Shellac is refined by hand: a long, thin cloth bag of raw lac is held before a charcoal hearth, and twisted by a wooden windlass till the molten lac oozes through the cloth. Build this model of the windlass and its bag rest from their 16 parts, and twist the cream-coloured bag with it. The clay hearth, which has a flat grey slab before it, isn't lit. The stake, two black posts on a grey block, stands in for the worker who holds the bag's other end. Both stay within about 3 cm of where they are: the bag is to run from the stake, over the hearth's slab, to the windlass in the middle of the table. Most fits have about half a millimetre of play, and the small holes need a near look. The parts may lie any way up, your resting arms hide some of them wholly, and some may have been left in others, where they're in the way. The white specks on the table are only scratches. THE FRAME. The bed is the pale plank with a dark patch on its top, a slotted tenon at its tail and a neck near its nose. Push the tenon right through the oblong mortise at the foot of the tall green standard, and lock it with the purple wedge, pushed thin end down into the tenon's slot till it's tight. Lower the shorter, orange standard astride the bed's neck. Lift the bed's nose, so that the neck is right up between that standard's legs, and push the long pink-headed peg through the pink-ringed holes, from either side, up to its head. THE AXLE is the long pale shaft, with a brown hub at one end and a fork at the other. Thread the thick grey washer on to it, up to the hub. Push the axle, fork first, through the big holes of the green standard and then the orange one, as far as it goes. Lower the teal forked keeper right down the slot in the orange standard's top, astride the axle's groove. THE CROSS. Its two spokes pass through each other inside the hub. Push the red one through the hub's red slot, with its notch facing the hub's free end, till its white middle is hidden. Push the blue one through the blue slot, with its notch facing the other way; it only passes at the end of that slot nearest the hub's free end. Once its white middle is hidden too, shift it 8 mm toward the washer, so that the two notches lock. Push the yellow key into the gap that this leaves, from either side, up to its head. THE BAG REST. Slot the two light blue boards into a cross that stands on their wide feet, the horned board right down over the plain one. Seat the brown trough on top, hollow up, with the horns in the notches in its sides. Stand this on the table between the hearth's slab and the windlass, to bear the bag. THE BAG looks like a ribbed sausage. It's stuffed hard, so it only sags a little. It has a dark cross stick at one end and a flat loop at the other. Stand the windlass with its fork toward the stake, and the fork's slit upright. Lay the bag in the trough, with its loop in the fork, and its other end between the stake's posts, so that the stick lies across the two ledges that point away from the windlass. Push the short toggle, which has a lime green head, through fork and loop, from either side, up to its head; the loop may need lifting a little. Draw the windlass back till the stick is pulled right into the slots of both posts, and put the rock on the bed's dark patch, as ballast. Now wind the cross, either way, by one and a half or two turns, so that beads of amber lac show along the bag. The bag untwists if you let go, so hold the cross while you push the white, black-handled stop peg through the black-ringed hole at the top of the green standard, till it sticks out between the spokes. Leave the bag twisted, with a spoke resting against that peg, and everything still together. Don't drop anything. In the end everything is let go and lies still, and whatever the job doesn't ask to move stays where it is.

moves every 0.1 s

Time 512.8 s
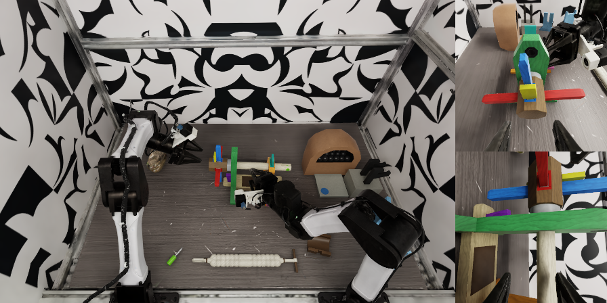C551 R520688375451523584501404527046 L477674384591542495495500400043

R505493502520507498500
R506490501515505499500
R506485500511504501500
R505484500508503502500
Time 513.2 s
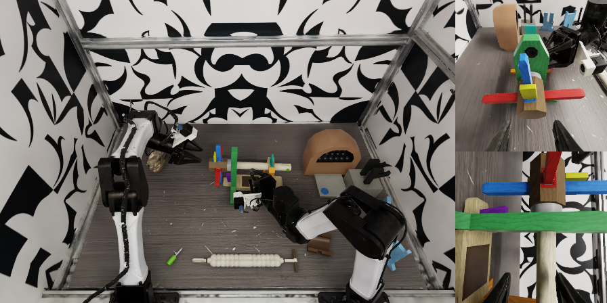C551 R520688376453515587499401516046 L477674384591542495495500400043

R505490499506503501500
R505493498505503501500
R504495498503502501500
R502498498
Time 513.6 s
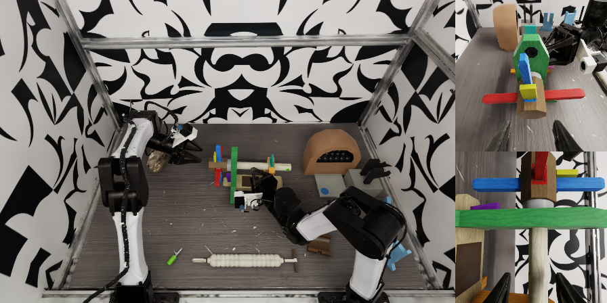C551 R521686376455511588500401512046 L477674384591542495495500400043

hold
hold
hold
hold
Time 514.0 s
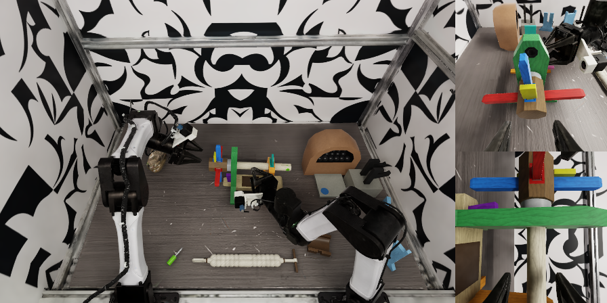C551 R521686375455510589500401512046 L477674384591542495495500400043

hold
R499501505
R498502511500501499500
R495502517
R492502520
R493501520
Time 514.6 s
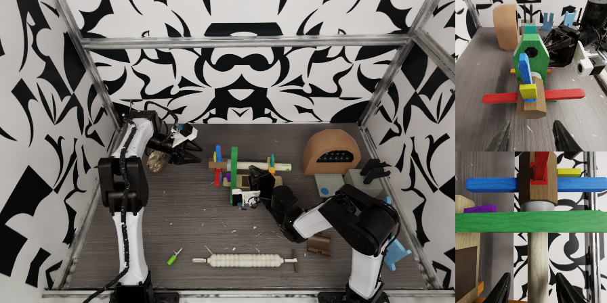C551 R519686379456510589500401511046 L477674384591542495495500400043

R495501518
R496502515
R495502514
R495503513
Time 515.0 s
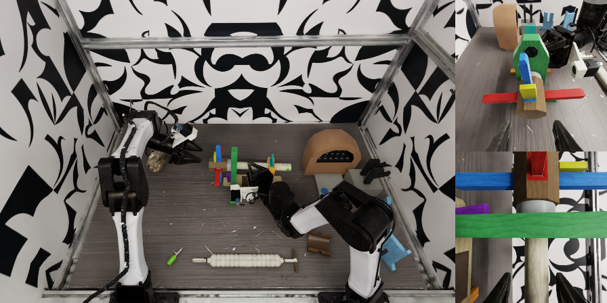C551 R518686382457509590501401511046 L476674384591542495495500400043

R494503513
R494503513
R496503510
R498502508
